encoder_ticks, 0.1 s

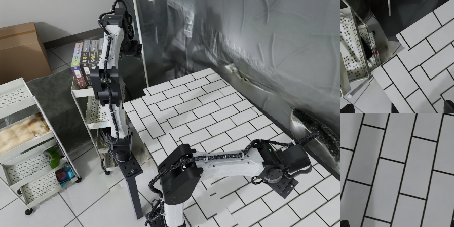R joints -18 89 77 -50 -14 -24, 373 -265 174, 50 10 -86, 17 -98 -1, 93. L joints 57 90 110 -83 4 2, 195 467 303, 31 35 -89, 80 -60 4, 83. Camera -142 -441 930, 36 59 -72, 85 -52 0
1845,3061,2924,1475,1885,1774,93,2693,3071,3300,1105,2091,2074,83

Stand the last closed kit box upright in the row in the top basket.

1845,3061,2924,1475,1885,1774,94,2630,3045,3235,1161,2056,2038,91
